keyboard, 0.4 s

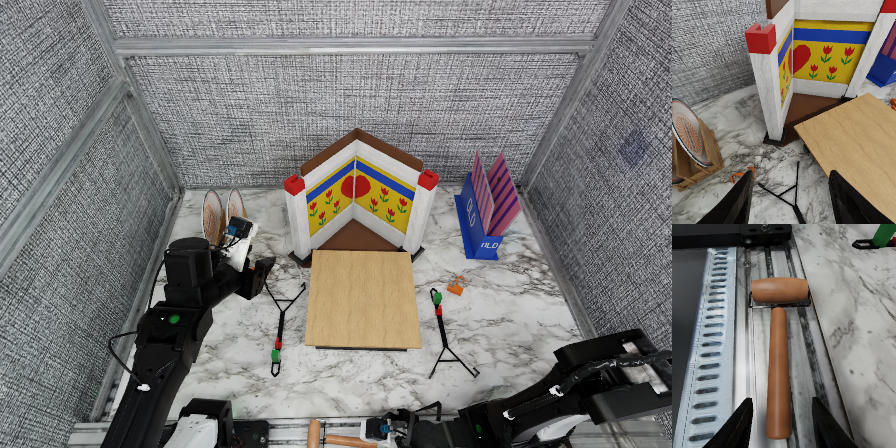R 70 849 146, -79 61 10, 12 -2 99, 45. L -158 607 433, 43 42 80, 88 1 -48, 56. Camera 873, 0 76 65, 100 0 0

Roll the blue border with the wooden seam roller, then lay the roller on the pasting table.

R> d1 f7 w1 l1 x2 L> x1
